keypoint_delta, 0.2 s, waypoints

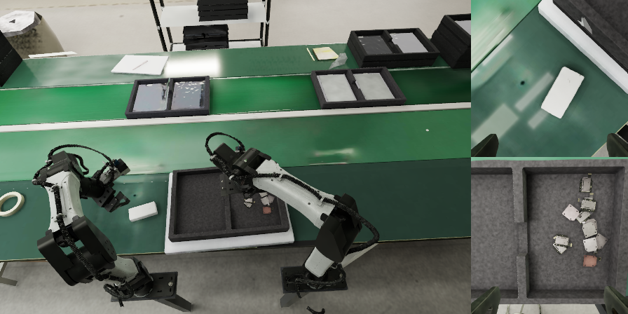R 3 763 405, -1 95 32, 100 -1 8, 93. L -422 789 402, 29 91 31, 74 -1 -68, 93. Camera 958, -2 82 57, 100 3 0

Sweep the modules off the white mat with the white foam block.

R500498499495498502504499503 L500500500504500495499502503
